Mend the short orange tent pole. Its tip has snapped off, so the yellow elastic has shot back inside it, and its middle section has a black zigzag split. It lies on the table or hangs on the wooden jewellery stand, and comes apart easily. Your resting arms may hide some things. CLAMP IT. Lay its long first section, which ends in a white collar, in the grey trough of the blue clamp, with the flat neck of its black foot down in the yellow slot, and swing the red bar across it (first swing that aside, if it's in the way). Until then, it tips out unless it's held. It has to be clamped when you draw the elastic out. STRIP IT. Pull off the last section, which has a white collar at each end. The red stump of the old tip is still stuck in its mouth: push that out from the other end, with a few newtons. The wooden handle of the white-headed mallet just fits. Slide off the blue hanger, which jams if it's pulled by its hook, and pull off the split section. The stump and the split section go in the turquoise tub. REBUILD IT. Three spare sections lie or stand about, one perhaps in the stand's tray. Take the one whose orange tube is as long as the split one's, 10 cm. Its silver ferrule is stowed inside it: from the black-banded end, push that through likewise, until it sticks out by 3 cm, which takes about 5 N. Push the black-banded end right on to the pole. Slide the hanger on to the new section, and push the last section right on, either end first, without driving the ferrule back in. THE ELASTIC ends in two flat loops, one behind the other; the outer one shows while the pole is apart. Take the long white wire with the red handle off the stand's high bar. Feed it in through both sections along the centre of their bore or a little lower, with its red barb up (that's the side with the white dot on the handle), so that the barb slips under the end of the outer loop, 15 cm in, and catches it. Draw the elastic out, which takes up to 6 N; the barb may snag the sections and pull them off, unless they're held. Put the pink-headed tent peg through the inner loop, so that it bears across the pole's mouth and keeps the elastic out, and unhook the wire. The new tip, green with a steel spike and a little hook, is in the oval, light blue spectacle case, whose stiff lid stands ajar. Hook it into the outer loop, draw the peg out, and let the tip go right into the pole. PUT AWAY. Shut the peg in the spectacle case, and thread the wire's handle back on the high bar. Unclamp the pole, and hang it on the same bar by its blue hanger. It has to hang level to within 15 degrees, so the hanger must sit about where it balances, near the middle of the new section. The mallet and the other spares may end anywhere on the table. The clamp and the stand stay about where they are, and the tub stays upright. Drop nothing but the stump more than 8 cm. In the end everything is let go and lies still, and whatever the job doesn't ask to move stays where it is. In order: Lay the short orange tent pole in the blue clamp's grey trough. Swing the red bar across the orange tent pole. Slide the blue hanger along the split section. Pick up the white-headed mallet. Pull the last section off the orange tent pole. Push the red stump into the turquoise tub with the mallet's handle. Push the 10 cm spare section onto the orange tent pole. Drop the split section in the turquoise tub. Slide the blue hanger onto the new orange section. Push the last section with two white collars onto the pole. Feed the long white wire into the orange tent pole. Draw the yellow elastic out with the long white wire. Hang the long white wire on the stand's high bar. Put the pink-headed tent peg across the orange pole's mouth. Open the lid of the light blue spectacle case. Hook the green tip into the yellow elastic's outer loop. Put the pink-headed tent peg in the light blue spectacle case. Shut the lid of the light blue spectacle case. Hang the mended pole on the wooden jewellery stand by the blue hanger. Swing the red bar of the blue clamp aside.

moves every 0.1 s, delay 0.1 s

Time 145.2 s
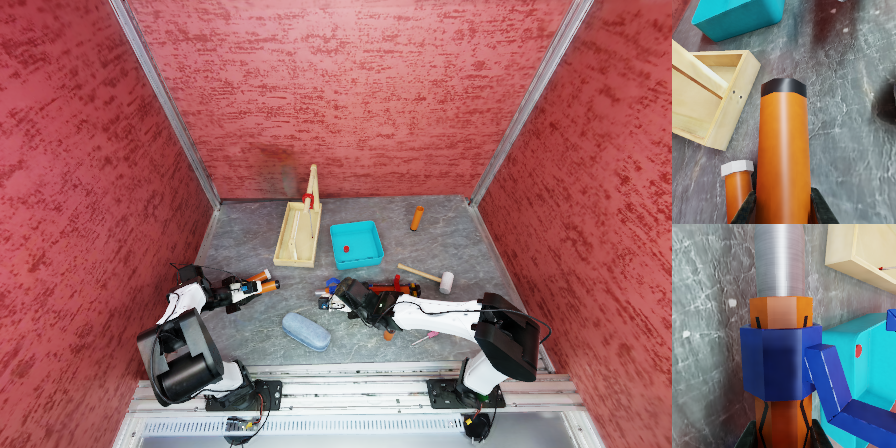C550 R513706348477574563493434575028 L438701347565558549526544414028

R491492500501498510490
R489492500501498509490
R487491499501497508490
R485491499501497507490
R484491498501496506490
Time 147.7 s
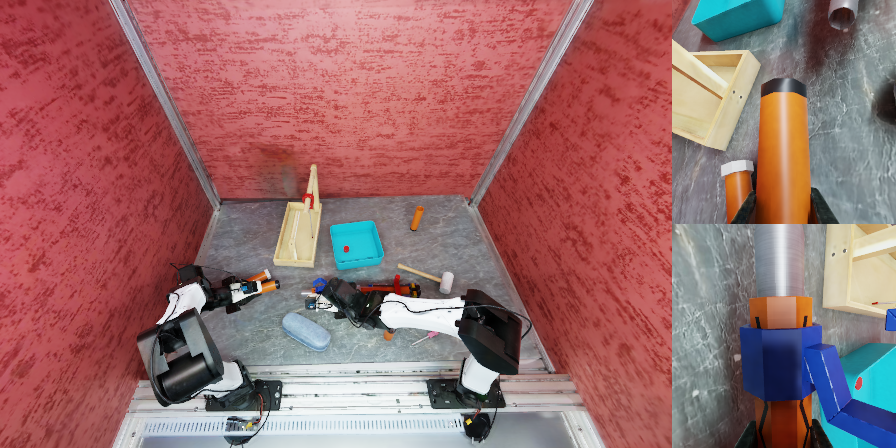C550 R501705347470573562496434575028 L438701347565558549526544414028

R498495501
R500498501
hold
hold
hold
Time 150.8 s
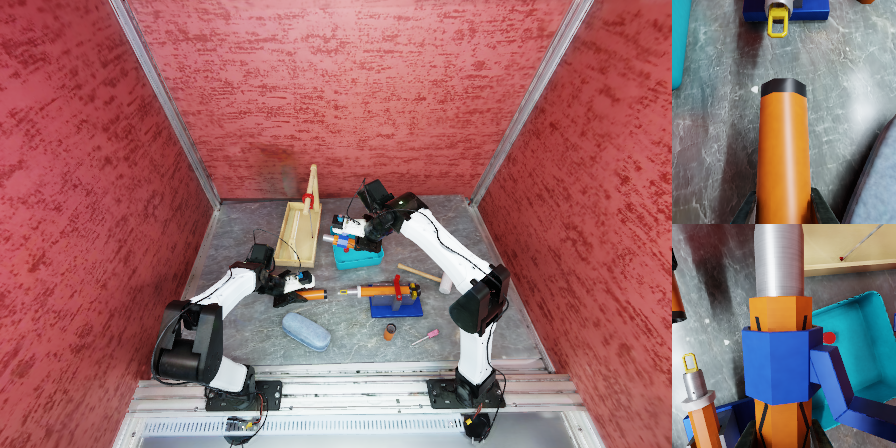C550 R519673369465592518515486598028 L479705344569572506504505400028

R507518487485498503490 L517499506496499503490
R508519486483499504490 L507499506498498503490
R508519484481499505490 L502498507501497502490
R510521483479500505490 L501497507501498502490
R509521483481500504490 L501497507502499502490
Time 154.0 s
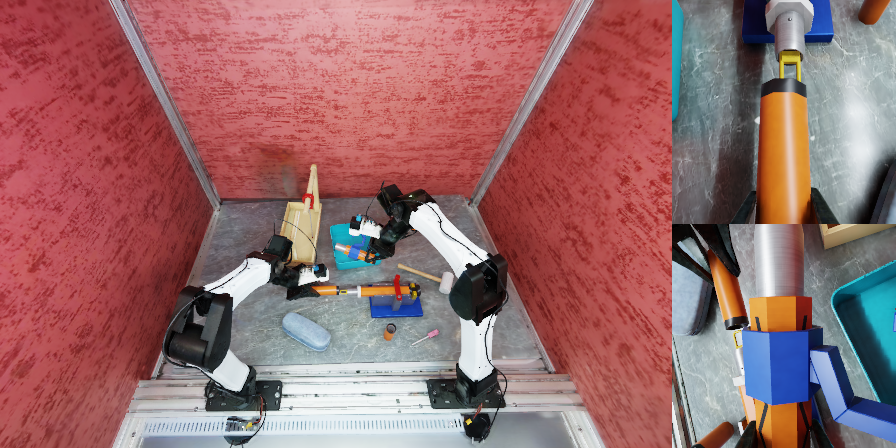C550 R527681363454588487520525595028 L486704347568574503502503400028

L508503499
L507503499
L507503498
L507504498
L505504498
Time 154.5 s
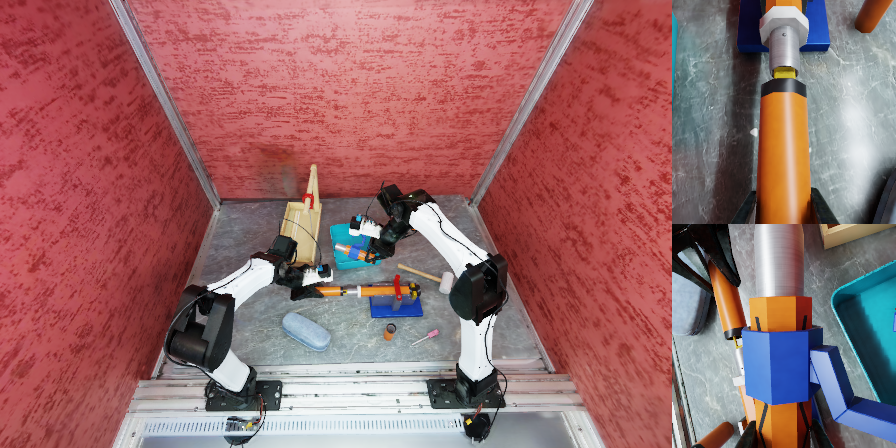C550 R527681363454588487520525595028 L490704347568573502501502400028

L502504498
L500505498
L500505498
L500505498
L500505498
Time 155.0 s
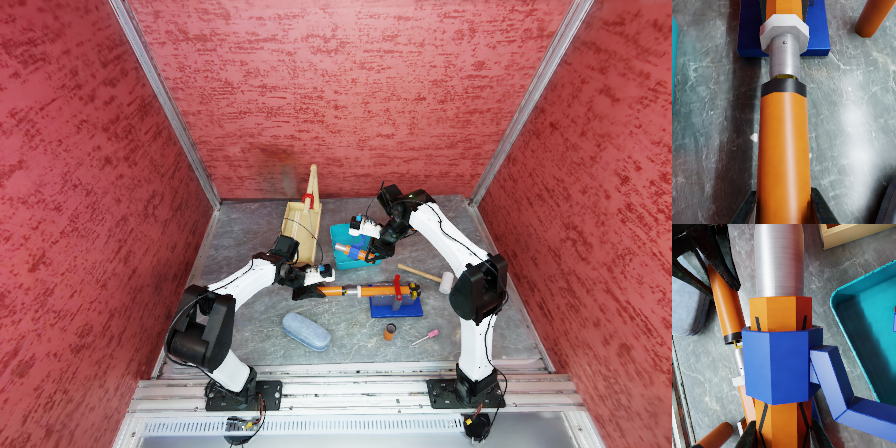C550 R527681363454588487521525595028 L490703347568573503502502400028

L500505498
L499505498
L499504498
L499504497
L499503497
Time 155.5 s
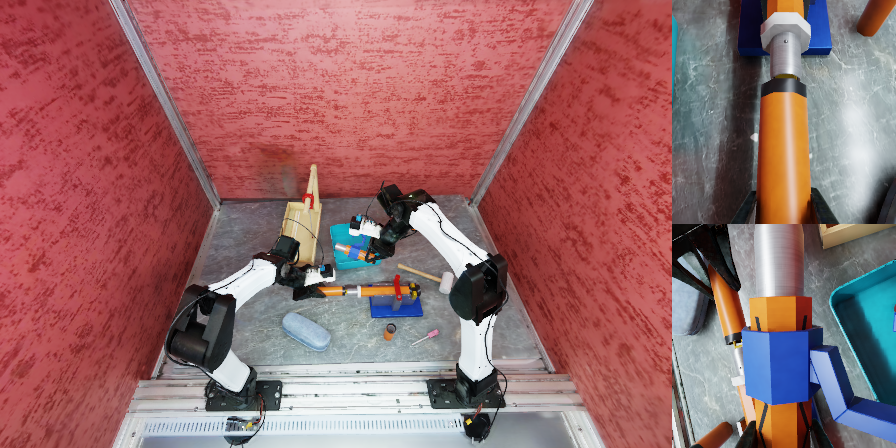C550 R527681363454588487521525595028 L490704347568573503502502400028

L499502498
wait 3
L500500501
L501499502
L502499502
L504498502
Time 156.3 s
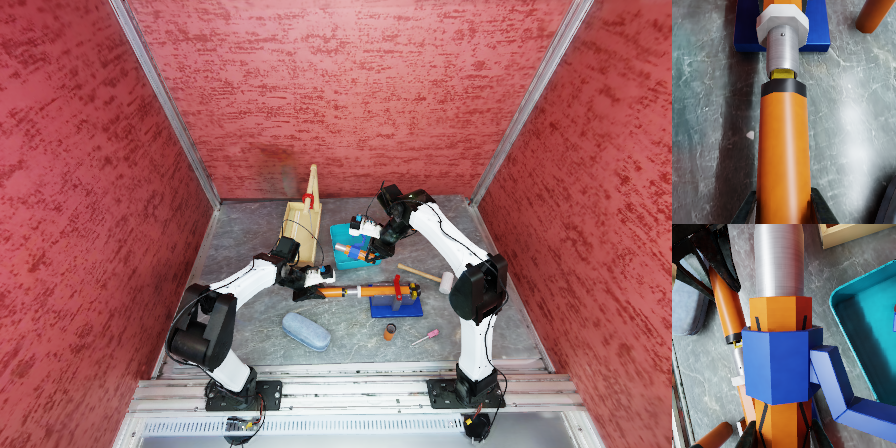C550 R527681363454588487521525595028 L490705346567574502502500400028

L505497502
L506496503
L505496504
L505496505
L505495505
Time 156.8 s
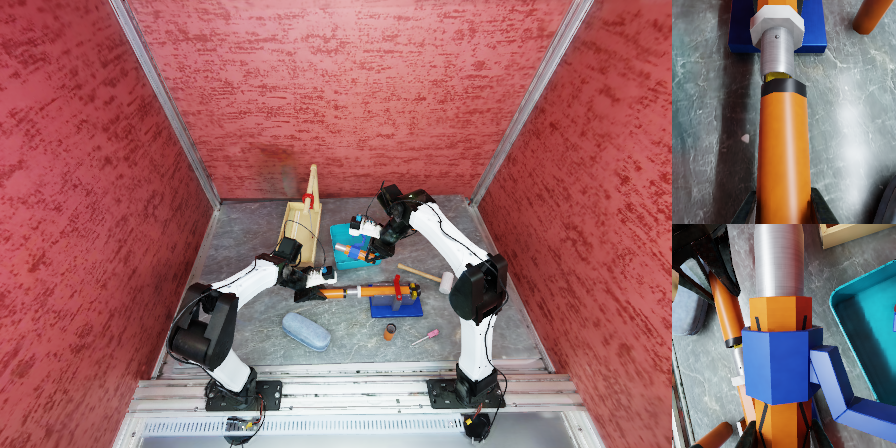C550 R527681363454588487521525595028 L491705345567574501502499400028

L505494506
L505493506
L505492506
L505491507
L506491507
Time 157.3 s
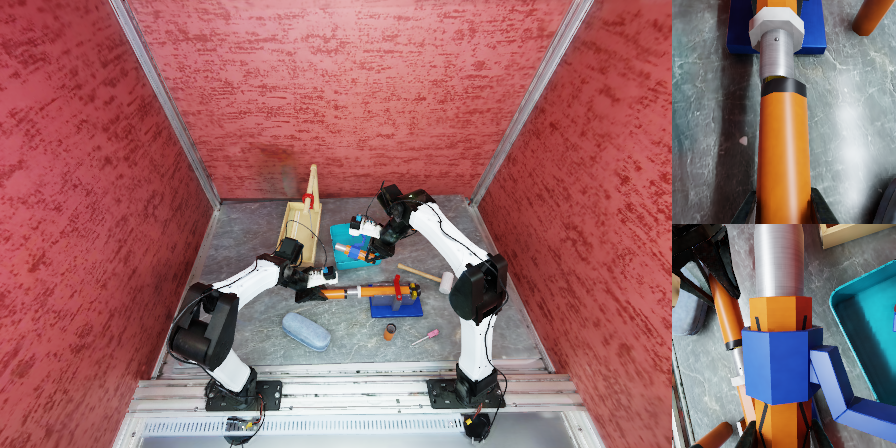C550 R527681363454588487521525595028 L492705345567574500502499400028

L506490507
L506491507
L507491507
L507491507
L507493506
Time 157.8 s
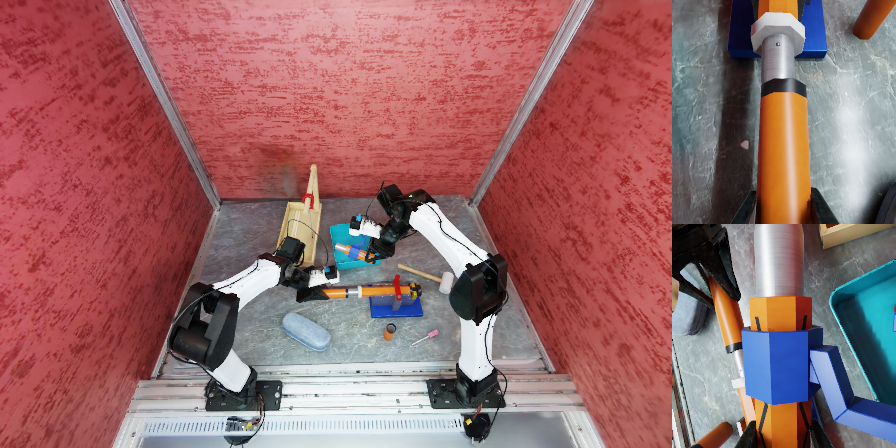C550 R527681363454588487521525595028 L493705345567574501502499400028

L508494506
L510495505503501498490
L513496505503501496490
L515497504503502495490
L500500500500500500490
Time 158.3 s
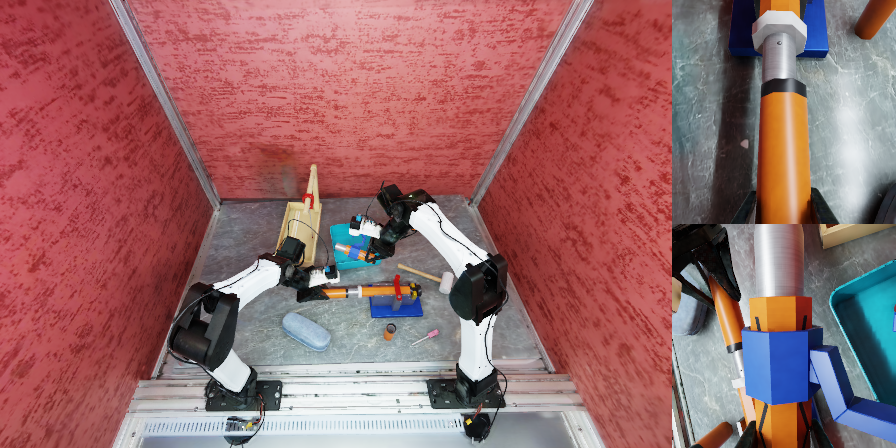C550 R527681363454588487521525595028 L493705345566575501503498400028

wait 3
L497499501
L493499502502500499490
L493499502
L491498502
L491496504503501498490
L490495504504501497490
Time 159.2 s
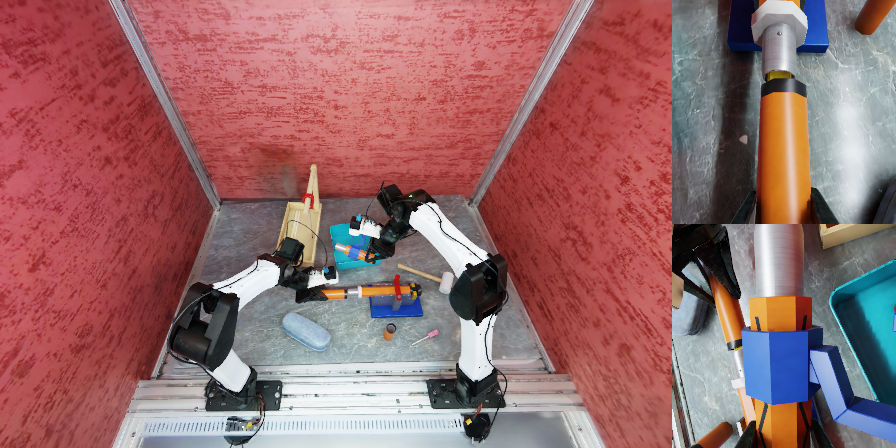C550 R527681363454588487521525595028 L491706346566575501503499400028

L496495502503501497490
L502494499502502497490
L504492499502502497490
L503492500502502497490
L503492501502501497490
L503492501502501497490
L503492501502501497490
L503492501502501497490
L502492501502501497490
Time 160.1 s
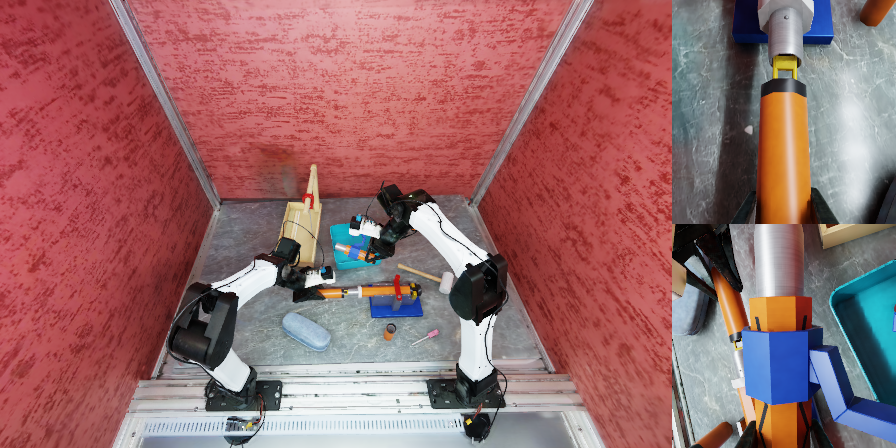C550 R527681363454588487521525595028 L490706346566575502503499400028

L502493501502501498490
L502493501
L501494501
L501496501
L500498501
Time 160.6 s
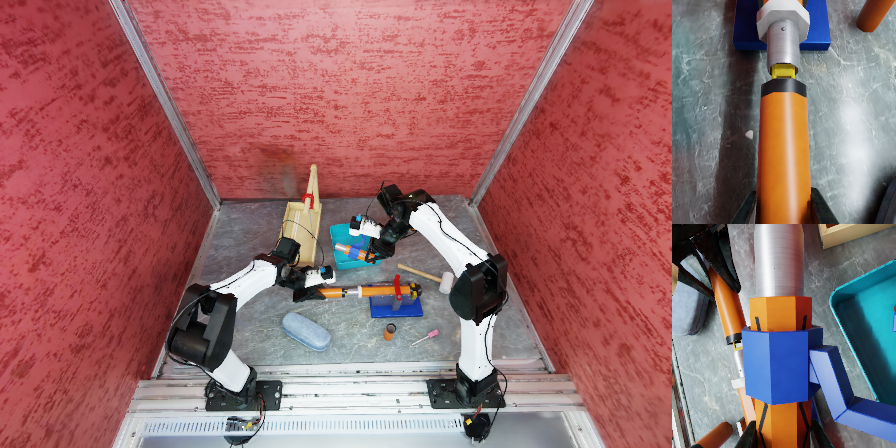C550 R527681363454588487521525595028 L490705346568574502502501400028

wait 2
L501498502
L501497503
L502497503
L503499502
L504501500
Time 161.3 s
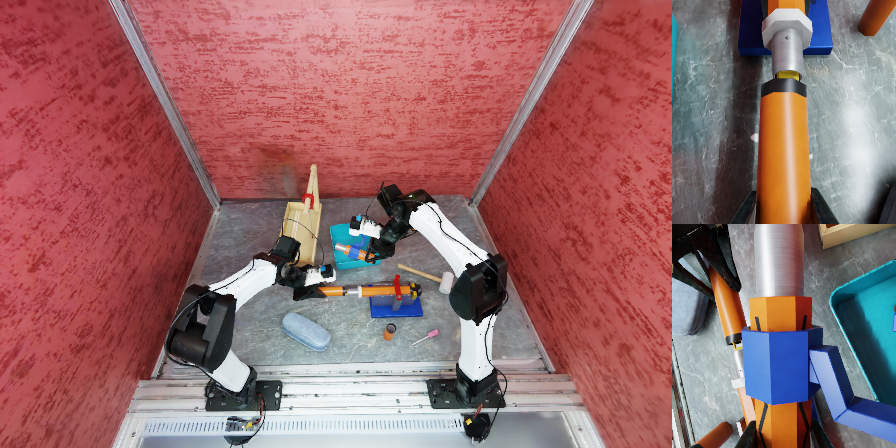C550 R527681363454588487521525595028 L491704347568573503502502400028

L505501499
L505501500
L505501501
L504501502
L504502503
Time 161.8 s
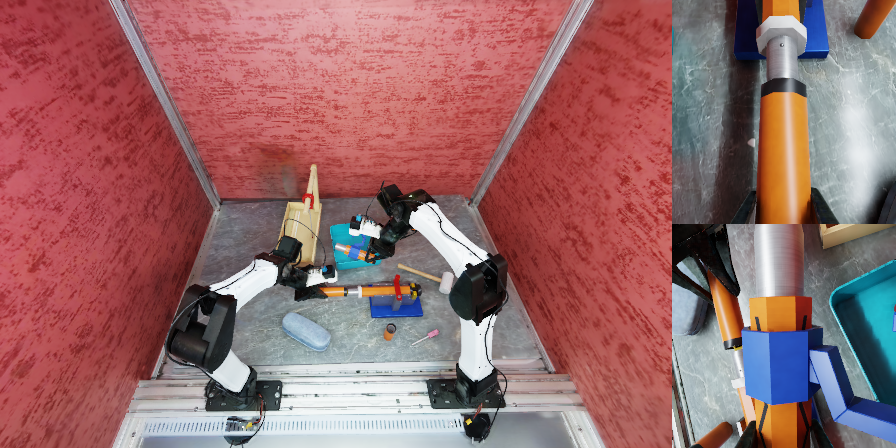C550 R527681363454588487521525595028 L492704346568573502501502400028

L504502503
L504501503
L504501503
L503501503
L504500503
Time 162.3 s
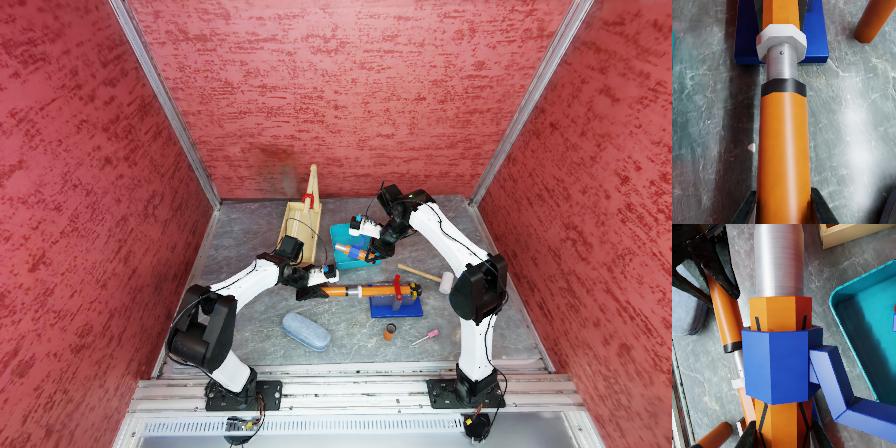C550 R527681363454588487521525595028 L493703346568573502501502400028

L504500503
L505499503
L506499504
L507499504
L509499504
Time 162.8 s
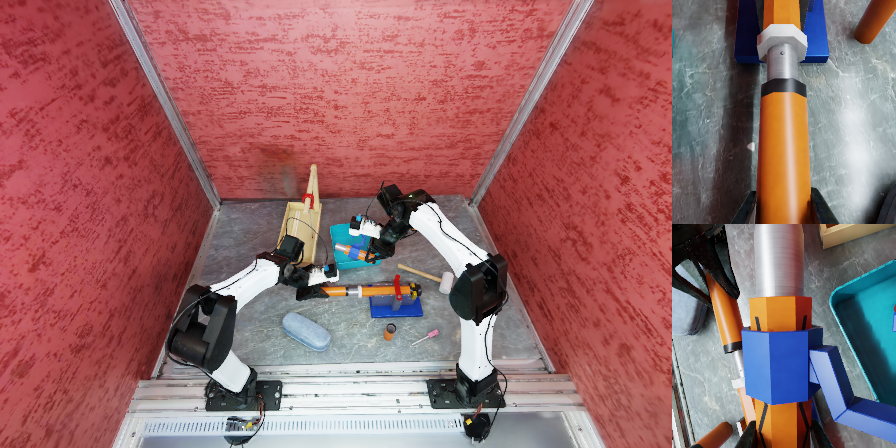C550 R527681363454588487521525595028 L493703346567574502502501400028

L510500504
L510501504
L500500500500500500490
hold
hold
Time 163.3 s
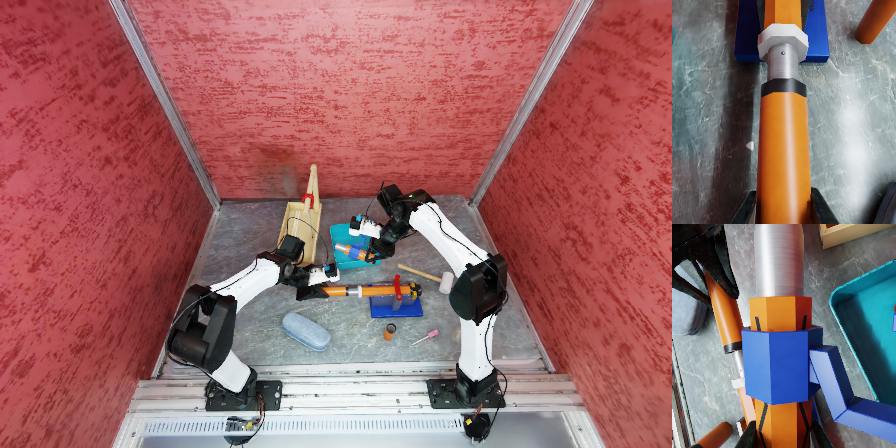C550 R527681363454588487521525595028 L493703346567574502503500400028

hold
L497502500
L494503501
L494504500
L493505500
L491507499500499500490
L490508499
L494508497
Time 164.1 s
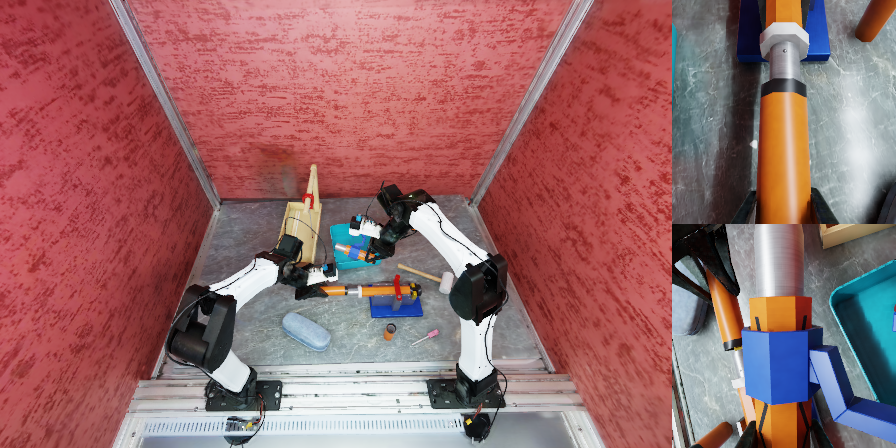C550 R527681363454588487521525595028 L491703347568574503502502400028

L499506497499500500490
L501504497
L500504497
L499505497
L498505497
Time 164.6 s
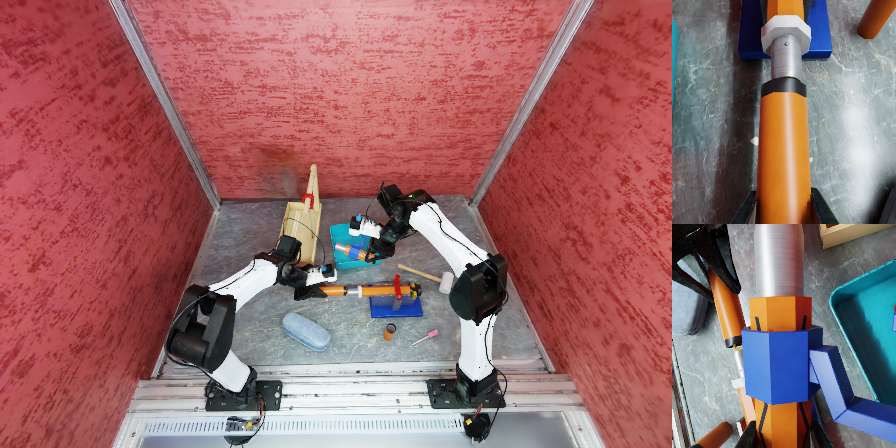C550 R527681363454588487521525595028 L491703347568573503502503400028

L498505497
L498505497
L498505497
L499504497
L499503498
L500501499
hold
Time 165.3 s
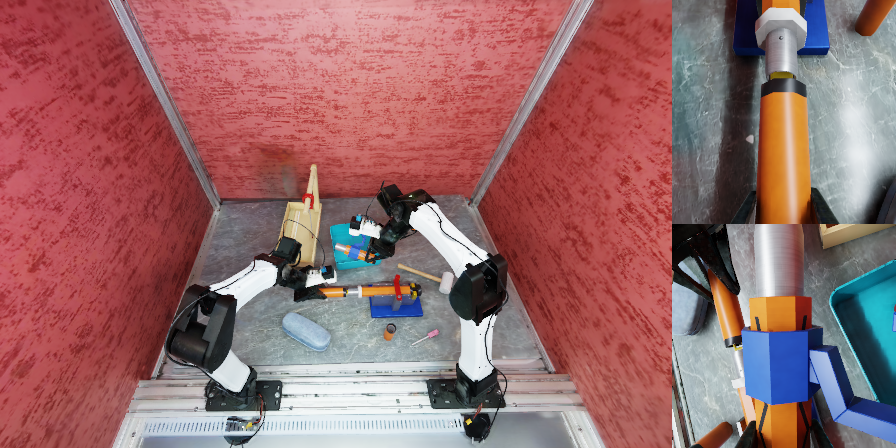C550 R527681363454588487521525595028 L491705346568574502502501400028

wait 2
L500500503
L500499505
L502499504
L504499503
L506499503
L506499504
L506499504
L506499505
L505498505
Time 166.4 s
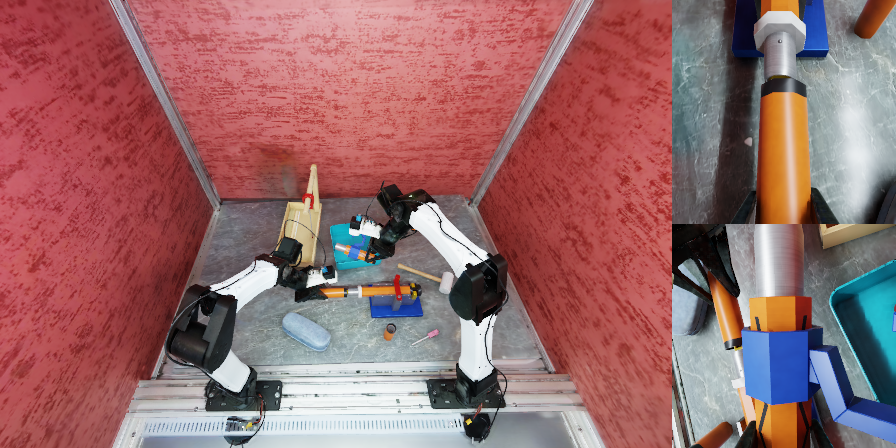C550 R527681363454588487521525595028 L492704346568573502502501400028

L506498506
L506497506
L506497506
L505497506
L505497506
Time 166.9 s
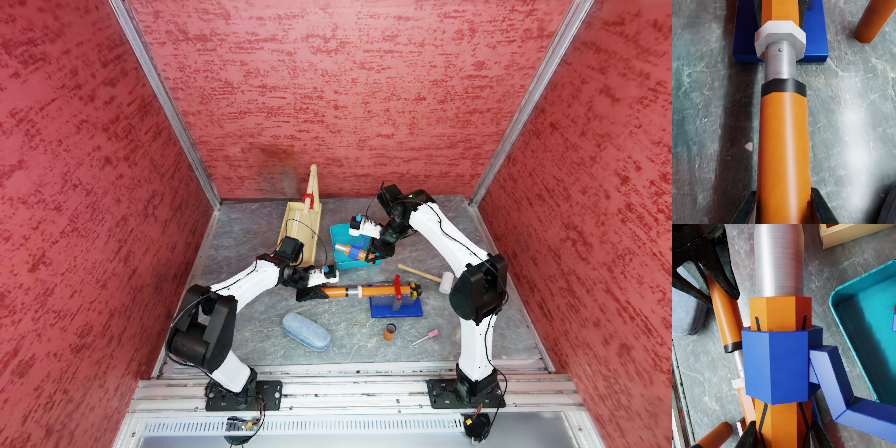C550 R527681363454588487521525595028 L493704346568573502502501400028

L506497506
L508497506
L509499506
L510499506
L512501505502501499490
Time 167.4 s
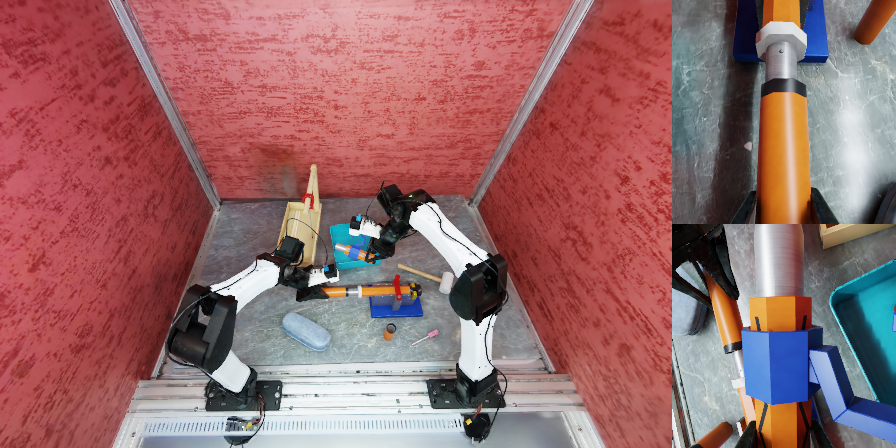C550 R527682363454588487521525595028 L493704346567574502503499400028

L515502505502502498490
L500500500500500500490
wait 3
L497501501
L494502502501501500490
L494502501
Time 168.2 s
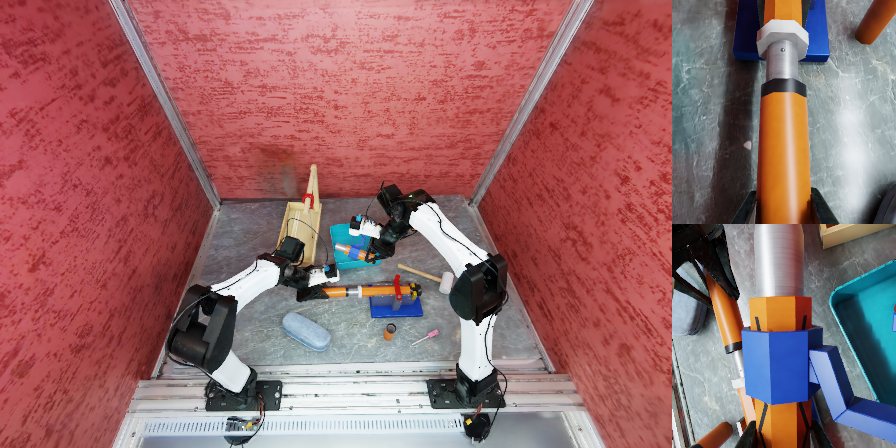C550 R527682363454588487521525595028 L493704346567574502504499400028

L492503501
L491504501501501500490
L490504501
L495504499500502500490
L501502498
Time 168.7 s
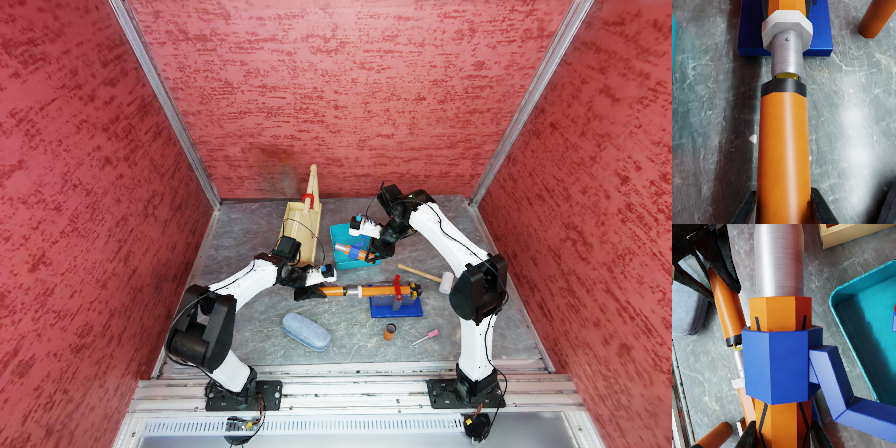C550 R527682363454588487521525595028 L491704347568573503503502400028

L503502497
L502503497
L501503498
L501503498
L501503498
L501503498
L500503498
L500503499
L500502499
L500503499
L500502499
hold
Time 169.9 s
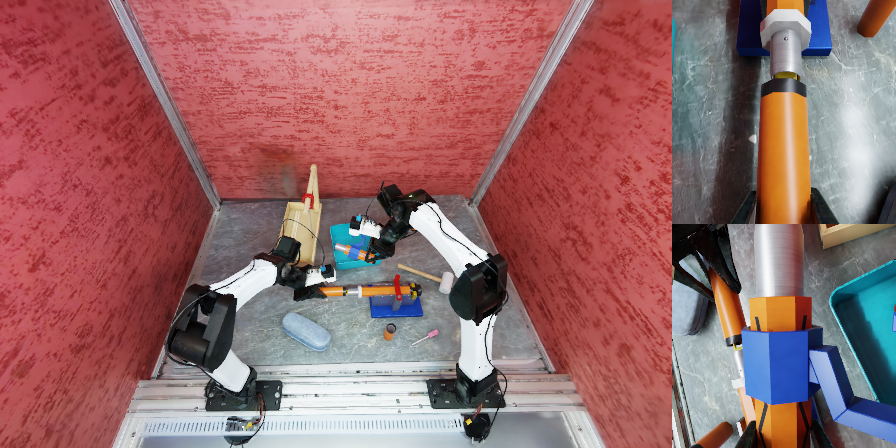C550 R527682363454588487521525595028 L491704347568573502502501400028

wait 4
L501500501
L502500501
L503499501
L504498502
L504498502
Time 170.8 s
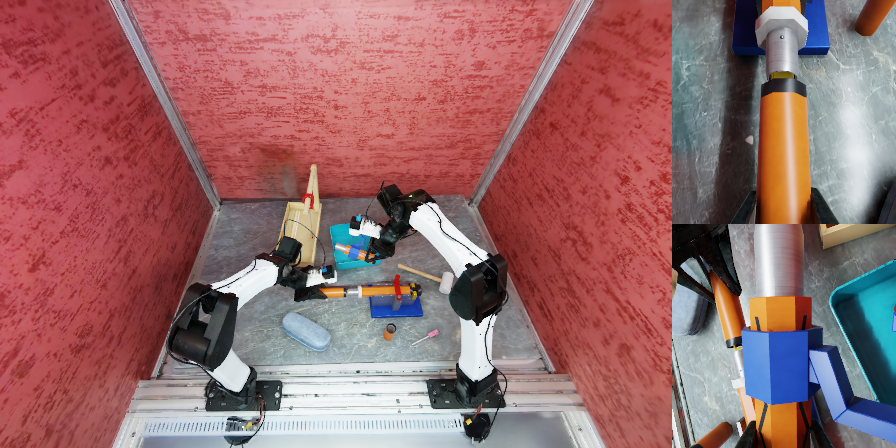C550 R527682363454588487521525595028 L492705346568574501501501400028

L504498503
L503498504
L503497505
L503496505
L504495506
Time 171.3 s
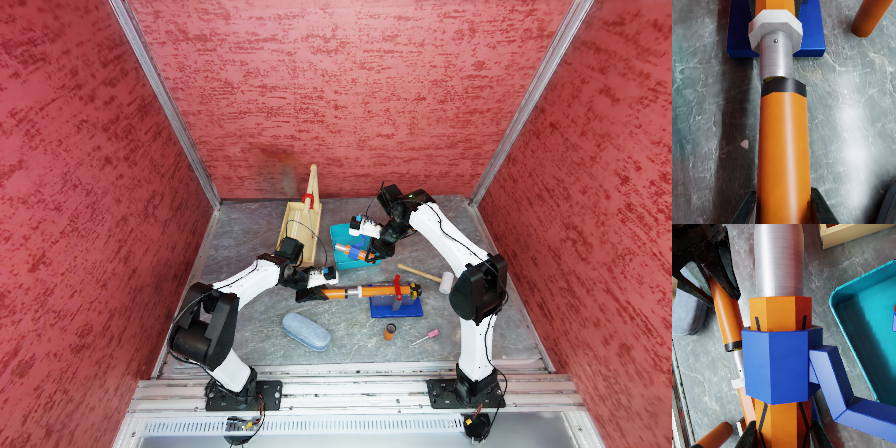C550 R527682363454588487521525595028 L493705345568574500500500400028

L504494506
L504493507
L505492508
L506492508
L507492508503499500490
